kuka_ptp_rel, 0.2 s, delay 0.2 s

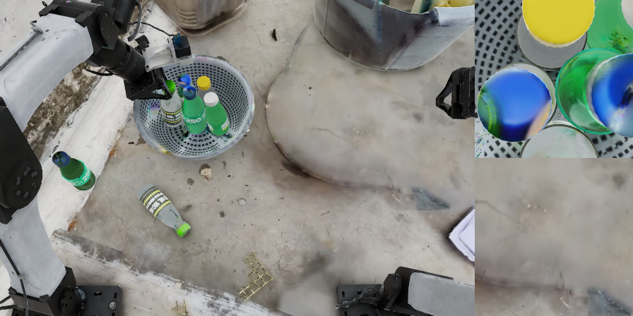R joints -13 78 97 -84 -6 -11, 275 -354 305, 44 0 -90, -1 -100 -1, 61. L joints -14 116 101 -60 23 58, 416 138 136, 13 -44 -89, -97 -25 -1, 29. Camera -19 -6 742, 41 -1 -91, -1 -100 1

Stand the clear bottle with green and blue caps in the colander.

R: GRIP(60.7)
L: PTP_REL {A1 -0.15, A2 -0.06, A3 -1.20, A4 1.25, A5 -0.02, A6 -0.11}
L: GRIP(23.6)
